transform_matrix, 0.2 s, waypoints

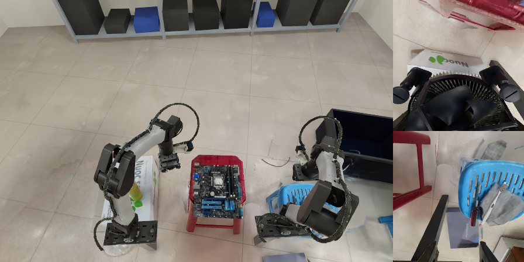R 173 -408 541, 7 1 -100, -1 -100 -1, 44. L 290 158 537, -2 4 -100, -98 -22 1, 88. Camera -162 30 1423, 56 0 -83, -4 -100 -2
right matrix: 0.997 -0.009 0.070 0.173 -0.010 -1.000 0.008 -0.408 0.070 -0.008 -0.997 0.541; gripper: 0.044
left matrix: 0.220 -0.975 -0.018 0.290 -0.975 -0.221 0.036 0.158 -0.039 0.010 -0.999 0.537; gripper: 0.088

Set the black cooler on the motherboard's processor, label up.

right matrix: 0.998 -0.002 -0.062 0.150 -0.003 -1.000 -0.011 -0.428 -0.062 0.011 -0.998 0.474; gripper: 0.043
left matrix: 0.135 -0.991 -0.007 0.259 -0.991 -0.135 0.008 0.098 -0.009 0.006 -1.000 0.570; gripper: 0.081
